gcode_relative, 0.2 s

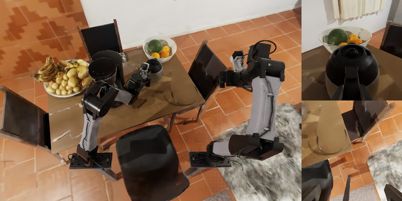R 273 -353 308, 49 1 -87, 0 -100 -1, 92. L 502 13 116, 90 -41 -16, -41 -91 0, 24. Camera -186 19 885, 53 -2 -85, -1 -100 2

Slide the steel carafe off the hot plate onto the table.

T2 G91 G1 X0.0 Y0.0 Z0.0 A0.0 B0.0 C0.0 S0.0
